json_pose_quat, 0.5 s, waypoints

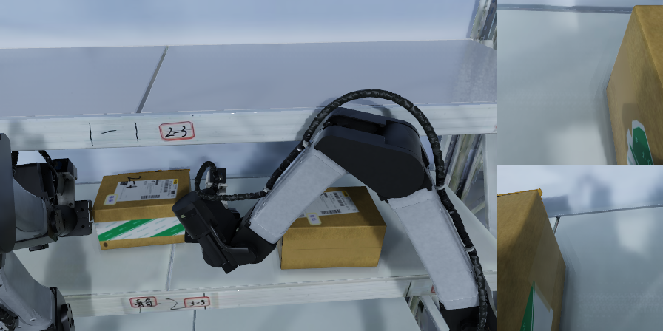R 310 92 71, 95 14 -30, 9 -98 -18, 0. L 318 357 69, 84 0 -55, 2 -100 3, 0. Camera -346 50 573, 86 -6 -51, -7 -100 0
{"right": {"position": [0.310, 0.092, 0.071], "rotation": [0.099, -0.805, 0.016, -0.585], "gripper": 0.000}, "left": {"position": [0.318, 0.357, 0.069], "rotation": [0.009, 0.880, 0.014, 0.475], "gripper": 0.000}}

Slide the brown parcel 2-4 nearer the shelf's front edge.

{"right": {"position": [0.309, 0.088, 0.064], "rotation": [0.082, -0.808, 0.009, -0.583]}, "left": {"rotation": [0.009, 0.879, 0.013, 0.476]}}
